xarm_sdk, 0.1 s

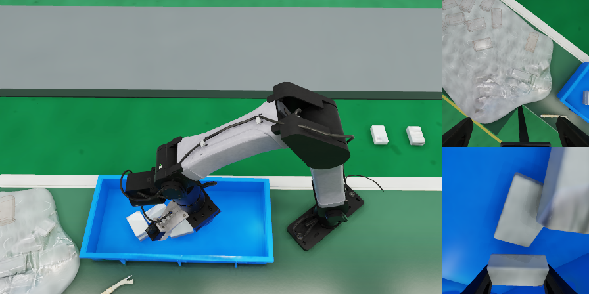R 178 -67 36, -2 -17 -99, 100 0 -2, 54. L 275 354 295, 44 0 -90, 1 -100 0, 92. Camera -88 72 800, 42 -32 -85, -60 -80 0
right.set_servo_cartesian([177.6, -67.2, 36.3, -178.8, 9.7, 90.5])
right.set_gripper_position(499)
left.set_servo_cartesian([274.8, 354.3, 294.6, 179.9, -26.2, 0.6])
left.set_gripper_position(850)

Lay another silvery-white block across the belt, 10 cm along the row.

right.set_servo_cartesian([180.4, -88.9, 104.6, -179.5, 8.9, 89.6])
right.set_gripper_position(402)
left.set_servo_cartesian([274.7, 354.3, 294.7, 179.9, -26.2, 0.6])
